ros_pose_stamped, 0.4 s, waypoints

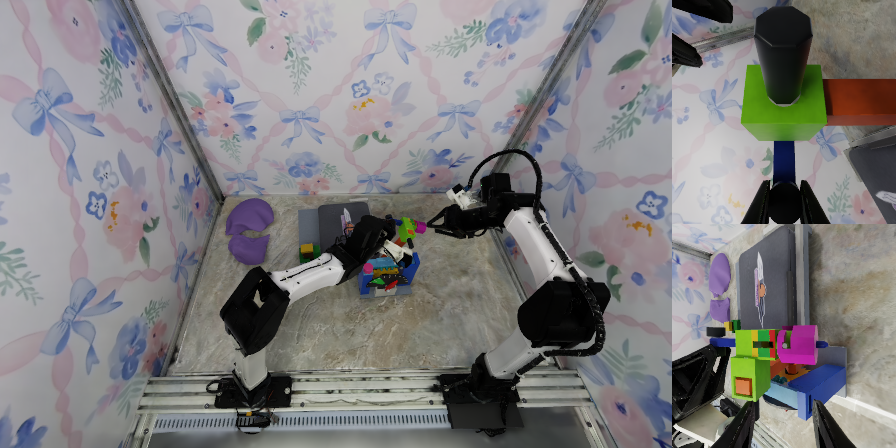R 383 -214 251, 33 65 -69, 5 -74 -67, 43. L 399 -85 239, 74 -60 -30, -5 40 -92, 21. Camera -116 85 900, 62 -1 -78, -1 -100 0
right_pose: {position: {x: 0.3831, y: -0.2143, z: 0.2509}, orientation: {x: -0.919, y: 0.039, z: -0.162, w: 0.358}}
right_gripper: {position: 0.0426}
left_pose: {position: {x: 0.3988, y: -0.0846, z: 0.2395}, orientation: {x: -0.243, y: 0.770, z: -0.491, w: 0.327}}
left_gripper: {position: 0.0210}

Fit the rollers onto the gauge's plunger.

right_pose: {position: {x: 0.3827, y: -0.2143, z: 0.2512}, orientation: {x: -0.920, y: 0.039, z: -0.161, w: 0.356}}
right_gripper: {position: 0.0431}
left_pose: {position: {x: 0.3947, y: -0.0965, z: 0.2315}, orientation: {x: -0.240, y: 0.769, z: -0.495, w: 0.326}}
left_gripper: {position: 0.0099}
